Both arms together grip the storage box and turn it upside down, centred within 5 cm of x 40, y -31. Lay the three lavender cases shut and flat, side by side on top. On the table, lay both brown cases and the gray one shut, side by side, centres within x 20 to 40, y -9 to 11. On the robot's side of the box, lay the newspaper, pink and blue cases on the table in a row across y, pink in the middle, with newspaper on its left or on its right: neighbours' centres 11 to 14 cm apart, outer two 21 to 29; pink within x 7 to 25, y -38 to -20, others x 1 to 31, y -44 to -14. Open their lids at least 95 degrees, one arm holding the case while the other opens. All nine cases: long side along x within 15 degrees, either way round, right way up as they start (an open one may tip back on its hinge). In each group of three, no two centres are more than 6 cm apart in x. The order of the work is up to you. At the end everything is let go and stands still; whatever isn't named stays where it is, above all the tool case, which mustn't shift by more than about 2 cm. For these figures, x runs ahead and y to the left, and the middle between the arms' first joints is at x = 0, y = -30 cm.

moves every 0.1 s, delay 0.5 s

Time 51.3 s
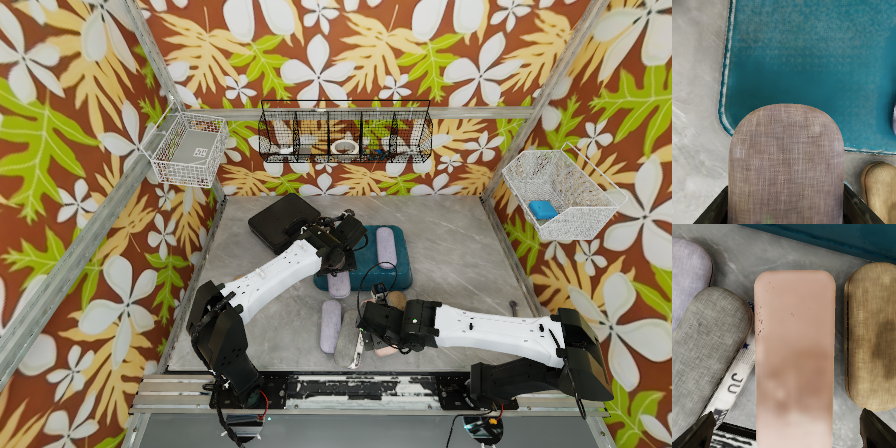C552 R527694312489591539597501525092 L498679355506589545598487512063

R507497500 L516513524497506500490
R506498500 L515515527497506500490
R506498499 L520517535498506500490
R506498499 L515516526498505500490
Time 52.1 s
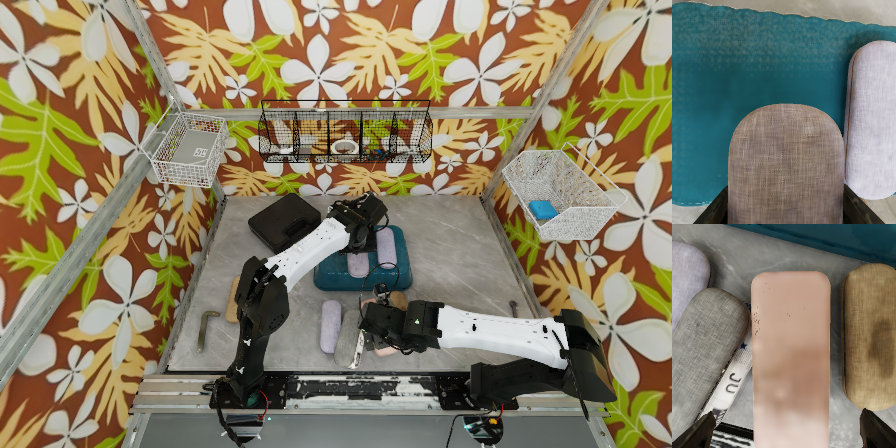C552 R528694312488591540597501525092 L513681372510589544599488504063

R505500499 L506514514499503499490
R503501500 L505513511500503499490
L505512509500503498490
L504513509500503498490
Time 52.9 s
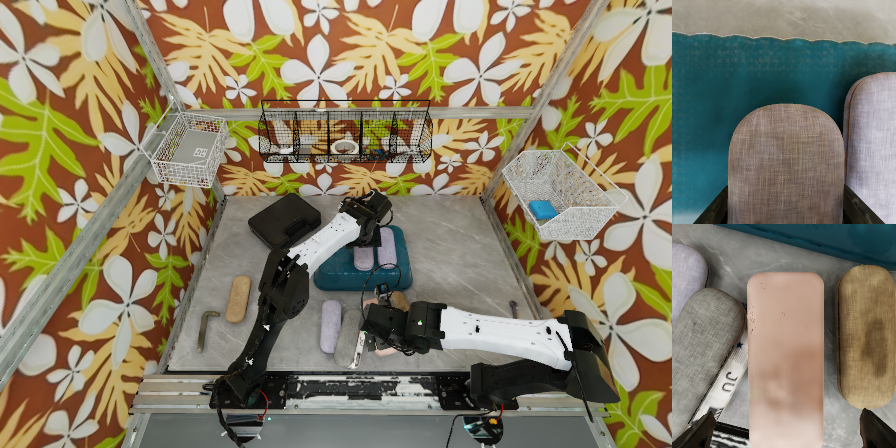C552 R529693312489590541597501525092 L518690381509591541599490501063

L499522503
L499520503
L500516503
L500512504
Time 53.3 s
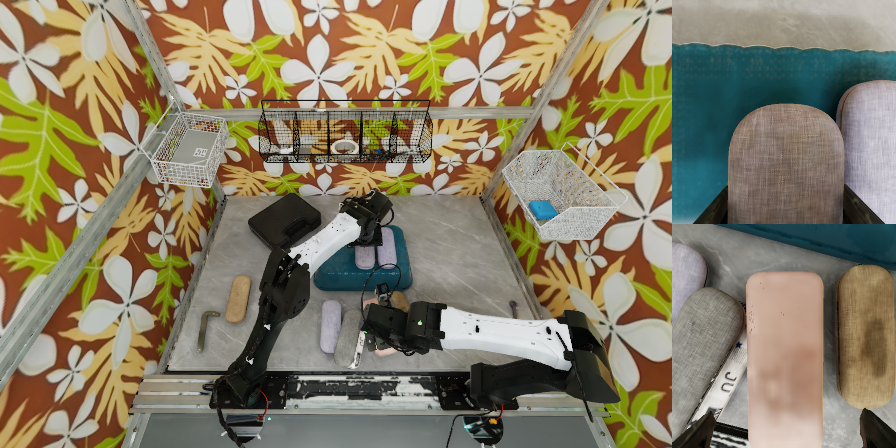C552 R529693312489590541597500525092 L519691382511590543599488500063

L500512503
L499513503
L499513503
L499513502
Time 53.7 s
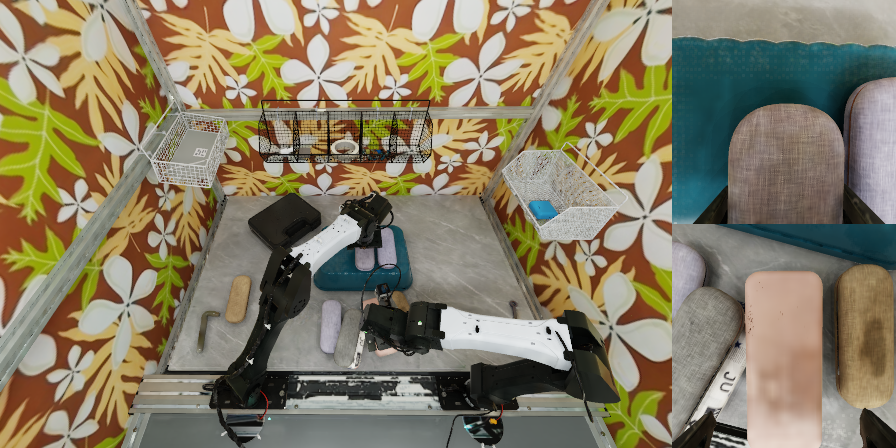C552 R529693312489590541597500525092 L519693382510590543599489500063

L499513502
L499513502
L498513502
L499513502
L499513502
L498513502
L498513502
L499513502
L499512502
L499512502
L499512503
L499512502
L499512502
L499512503
L499512503
L499512502
L499512502
L499512502
L499512503
R499513501 L499512502498502500514
R498527501 L498511502
R496535502 L499508501498501500513
R492535503 L499507500
R488527505501499504500 L498495500497501500506
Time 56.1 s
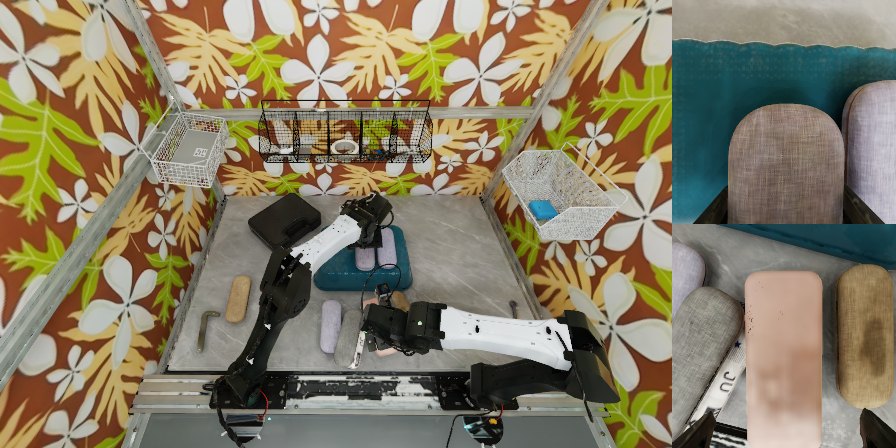C552 R529693312489590541597500525092 L520694383511590543599488499063

R488520505501499505500 L498483500498501500505
R488513505501499505500 L498471499
R489510503501500504500 L496467496497501501500
R491507502500500503483 L492481481494502503500
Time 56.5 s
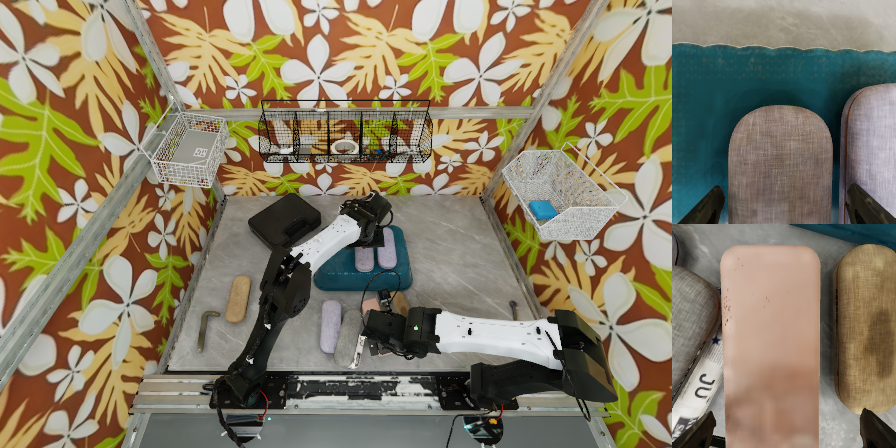C552 R531700311492591540597497525092 L520694383511589543599488499076

R493505502500500502483 L488497466491504506500
R494503503500500501476 L487510466489504507500
R495503502500500501485 L492502476493503504500
R496503502500500501492 L499490487498502499500
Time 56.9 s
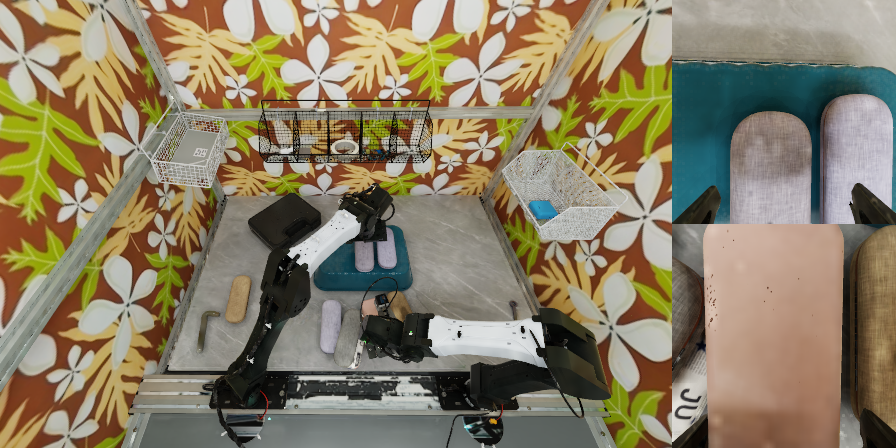C552 R530708312491591541597498526092 L521685385514588546599485499081

R496503502500500501494 L499488491
R496503502500500501494 L499488492
R496503501500500501494 L499489492
R496501501500500501484 L499491492
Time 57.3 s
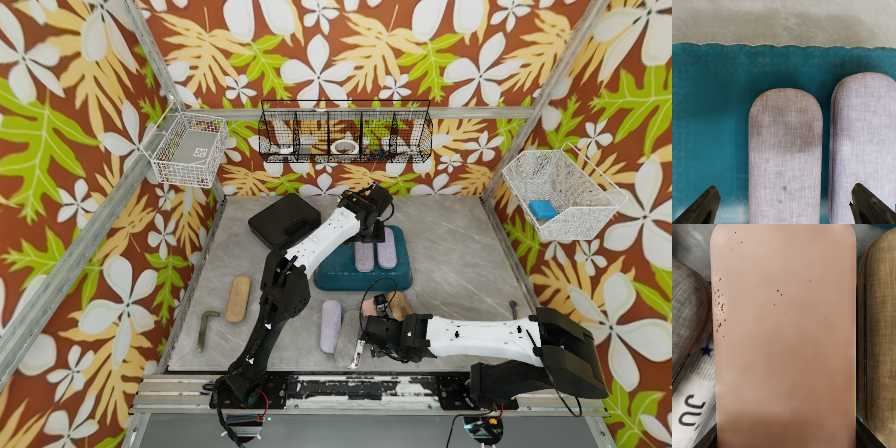C552 R529709312490590541597499526068 L518684380509591540600490499081

R496500502 L499491492
R497493502 L496493477498503500500
R497487502 L493496462496504500500
R497481502 L492496451495505501500
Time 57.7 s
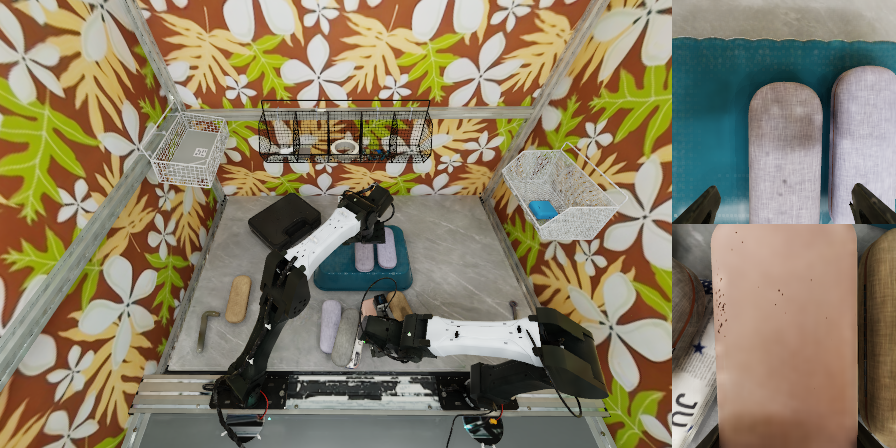C552 R529709312490590541597499526067 L518684379509591540600490498081

R496480503 L498491463498505498500
R499474506500501503490 L499492466499504497500
R505471508501501503490 L497498464498503498500
R509467509500501503490 L494502457496504499500
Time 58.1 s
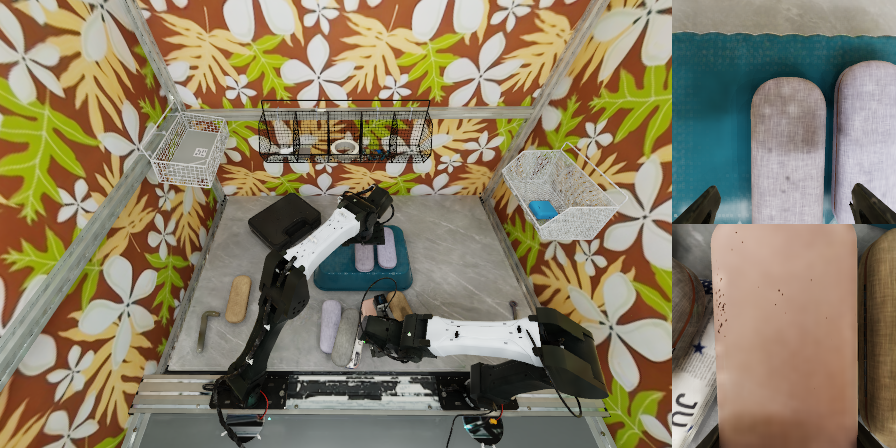C552 R529709312490590541597499526067 L517684378509592539600491498081

R507472508500501503490 L496499464496503499500
R514476510500501503490 L497498463497503498500
R521479512500501502490 L496499461496502498500
R529479514500502503490 L492503453495503500500
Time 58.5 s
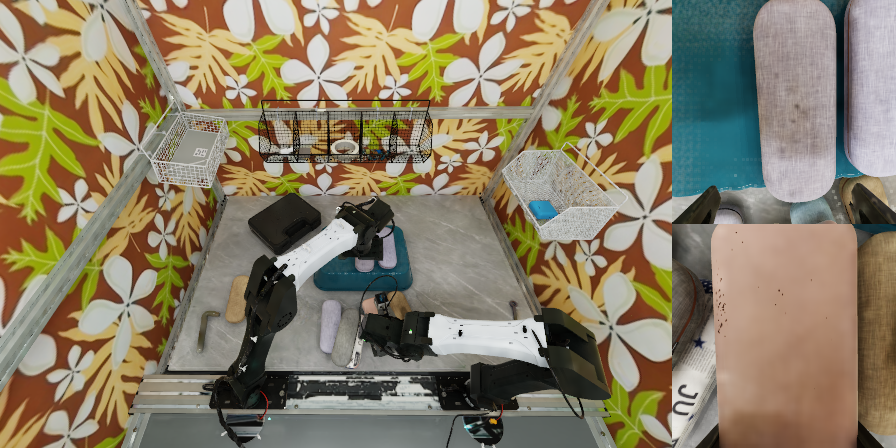C552 R531705312492591541597497526067 L514685364508594534600495493081

R523484510 L495500462496502499500
R526490509499500501490 L494501462496502499500
R528494510498500500490 L492503460495502500500
R534494514498501500490 L490506453494503501500
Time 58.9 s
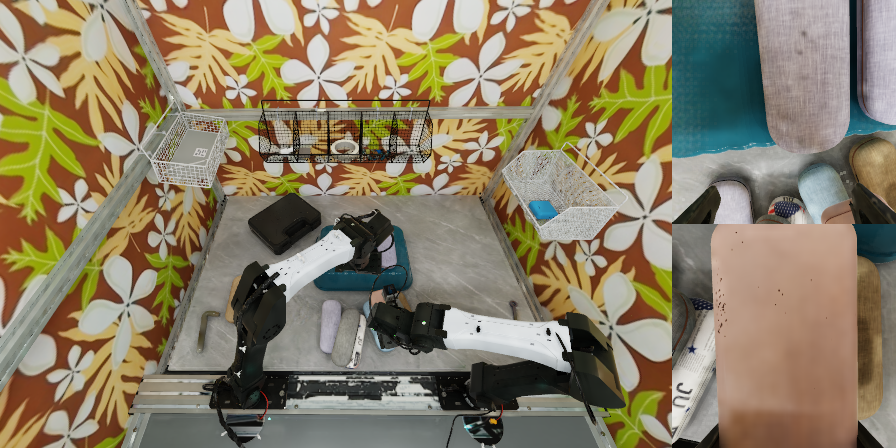C552 R535699314492591542597498523067 L513686354507595531599496489081

R526493511 L492503461495502500500
R524494510499498502490 L492503460494502500500
R525496511499498502490 L490504458494502501500
R530496514499499502490 L487506452493502502500
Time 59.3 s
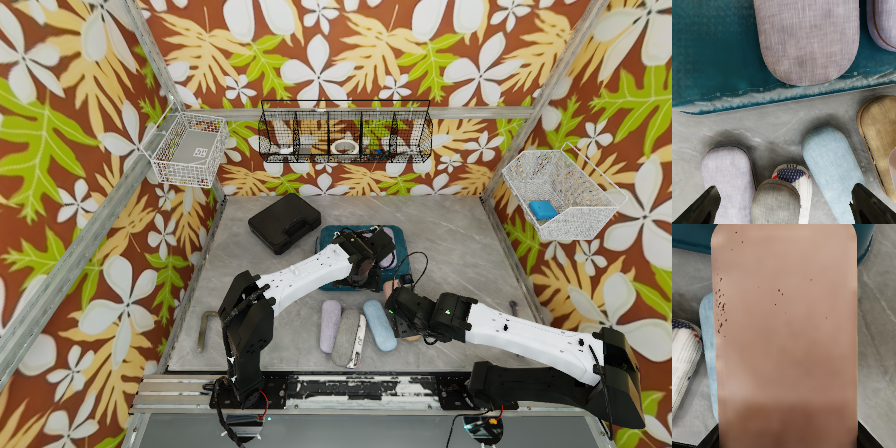C552 R545694320493590543598499518067 L510688341507596526599497485081

R522495512500498502490 L489505458494502502500
R521496512500497503490 L488504460494501502500
R524498514500497503490 L487505460493501502500
R530498518501498504490 L484507455493501503500
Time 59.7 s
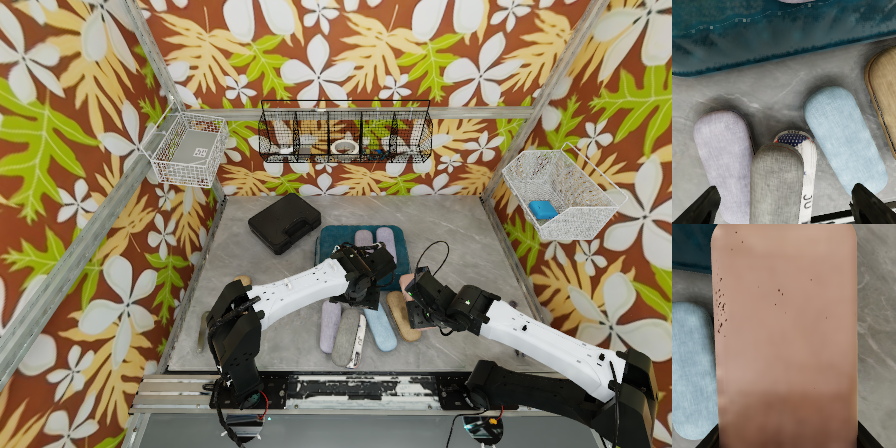C552 R557692324496590542599498513067 L509690329506597523598498481081

R519497515502496504490 L486505463494501503500
R513498516504495504490 L487503471494500502500
R509498517505494504490 L488503480495498502500
R511498519505496505490 L487503483496498503500
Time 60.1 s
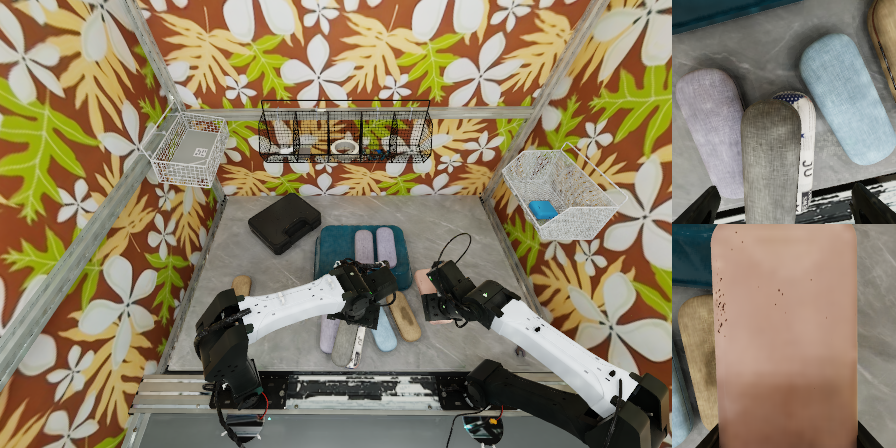C552 R567692327499591541600497509067 L508691319507598520597498477081

R510497520506497504490 L488503484496499503500
R505497519506496504490 L489502484496500502500
R501497517505496504490 L488502486496499502500
R500498516505496504490 L489501488497499502500
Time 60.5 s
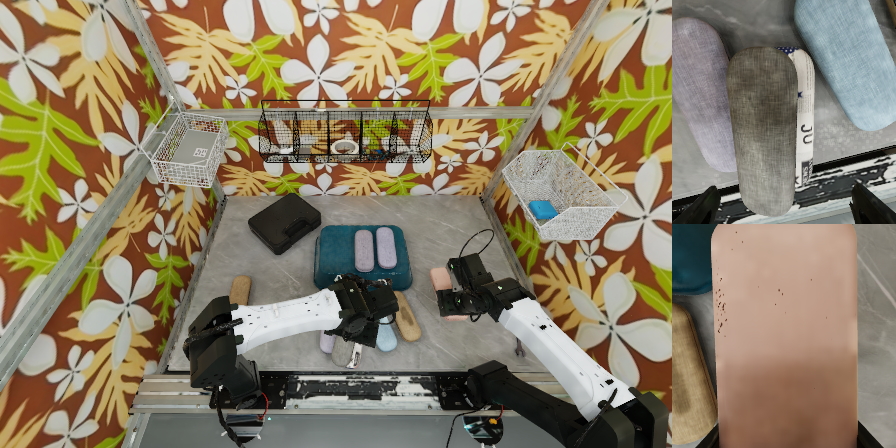C552 R579694330501593538600497504067 L506693308506599516596498474081

R500498516505497504490 L490500490497499502500
R501498516505497504490 L490501492497499502500
R501498516505498504490 L490501492497499502500
R501498516505498504490 L490501492497500503500
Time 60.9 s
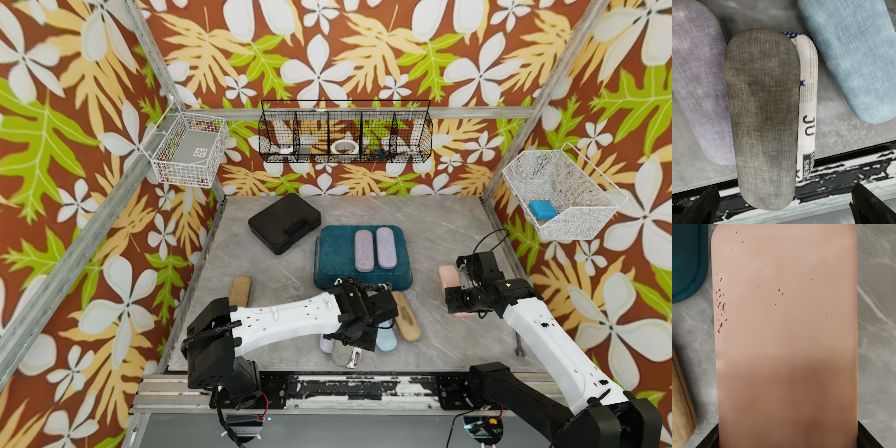C552 R585694332502592539600497503067 L505693306505599515597499474081

R499497515505498504490 L490501492497500503500
R497496514505497504490 L490500493497500502500
R495496513505497504490 L490501493497500502500
R495495513505498504490 L490500493497500502500
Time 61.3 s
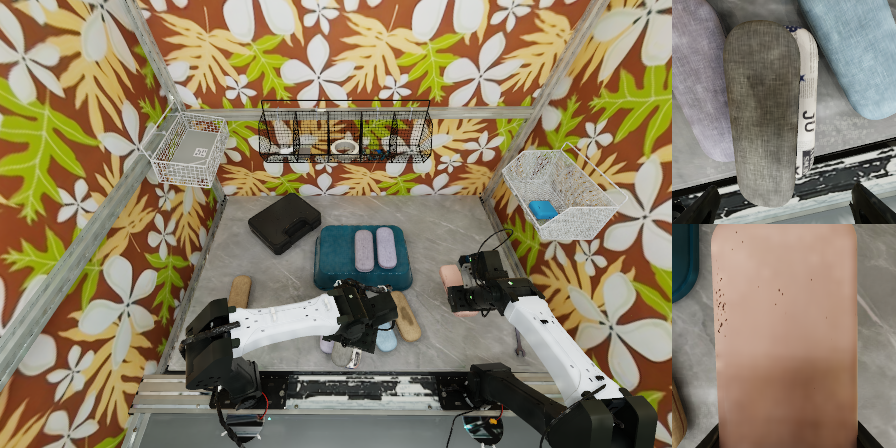C552 R588695333501592538600497503067 L505693305505599514597498474081

R495495513505498504490 L490500492497500502500
R495495512505498504490 L490501492497500503500
R495495512506498504490 L490501493497500503500
R494495512506498504490 L490500493497500502500
